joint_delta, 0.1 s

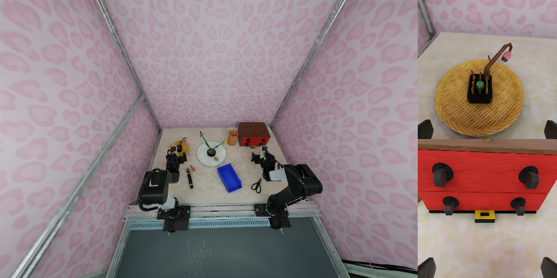R joints 0 90 17 52 4 -1, 378 -317 84, 93 -8 -36, -6 -100 5, 94. L joints 1 86 18 49 -3 -4, 380 318 110, 94 7 -32, 9 -100 4, 94. Camera -134 87 887, 64 -1 -77, -2 -100 -1

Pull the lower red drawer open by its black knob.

R517526523493518516461
